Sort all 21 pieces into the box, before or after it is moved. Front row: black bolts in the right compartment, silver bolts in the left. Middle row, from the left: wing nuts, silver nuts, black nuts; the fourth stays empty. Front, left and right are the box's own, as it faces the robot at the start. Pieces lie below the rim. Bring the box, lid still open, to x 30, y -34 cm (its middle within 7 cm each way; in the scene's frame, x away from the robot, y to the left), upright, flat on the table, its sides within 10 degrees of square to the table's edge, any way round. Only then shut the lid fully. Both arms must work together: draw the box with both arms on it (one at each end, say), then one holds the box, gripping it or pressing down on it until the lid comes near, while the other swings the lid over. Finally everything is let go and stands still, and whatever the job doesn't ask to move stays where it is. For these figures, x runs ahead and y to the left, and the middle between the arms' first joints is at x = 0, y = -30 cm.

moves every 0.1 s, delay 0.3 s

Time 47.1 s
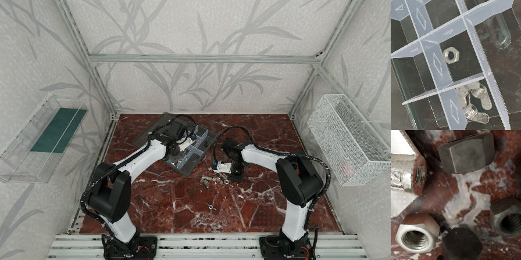C551 R546722356501600499530501595015 L478695378508589544561531427040

R468457549506561514490 L504511474485463484500
R462480556504568518490 L504514482489475489500
R461496557501571521490 L502510487493486494500
R458495560501572525490 L501508490495492498500
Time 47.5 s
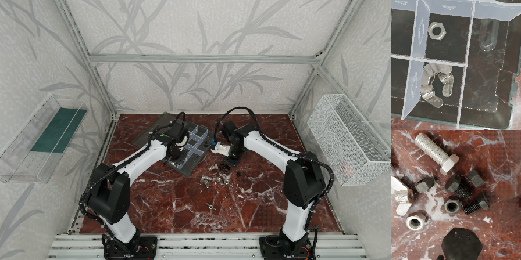C551 R539700368494599510556495583015 L479697371511594533593502463041

R456488564503572528490 L500505492496496499500
R455484566504572531490 L500505492497498500500
R459487561501567529490 L500504492497499500500
R463492554498563528490 L500505492497499501500
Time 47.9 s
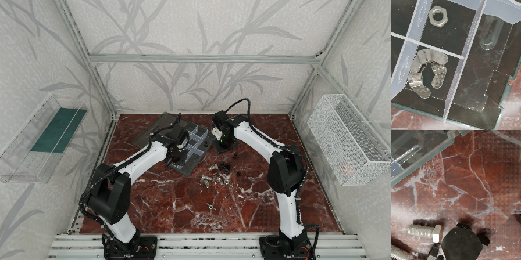C551 R528701384489598517595505531015 L480699369513594530597494478041

R472498540497547521490 L500504493
R481503525496533515490 L499503494
R491500512497519509490 L498503495
R494494507500511506490 L497502496
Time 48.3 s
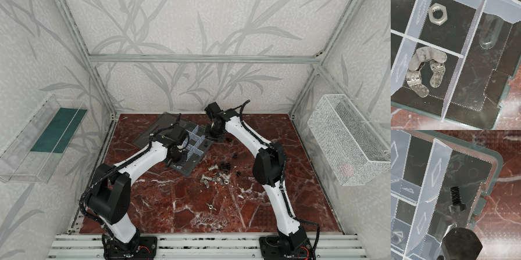C551 R517701402480594528591528471015 L480700368513595530598493479041

R496488505502506505490 L498501498
R495485506503504504490
R495485506504503504490
R494485506504502503490
